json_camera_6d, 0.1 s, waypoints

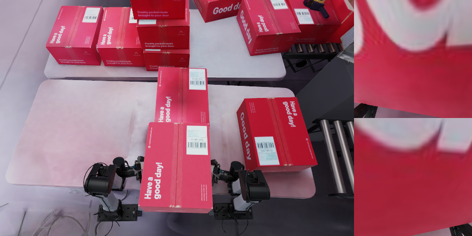R 139 291 1153, -96 -16 23, 24 -89 38, 95. L -138 279 1159, 97 -11 21, 18 91 -37, 95. Camera 1248, 1 -42 -91
{"right": {"position": [0.139, 0.291, 1.153], "rotation": [-0.143, -0.424, -0.894, 0.244, -0.891, 0.383], "gripper": 0.095}, "left": {"position": [-0.138, 0.279, 1.159], "rotation": [0.147, -0.400, -0.905, 0.180, 0.910, -0.373], "gripper": 0.095}}

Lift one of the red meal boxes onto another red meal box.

{"right": {"position": [0.136, 0.277, 1.117], "rotation": [-0.117, -0.312, -0.943, 0.192, -0.939, 0.287], "gripper": 0.095}, "left": {"position": [-0.132, 0.265, 1.120], "rotation": [0.116, -0.283, -0.952, 0.121, 0.955, -0.270], "gripper": 0.095}}
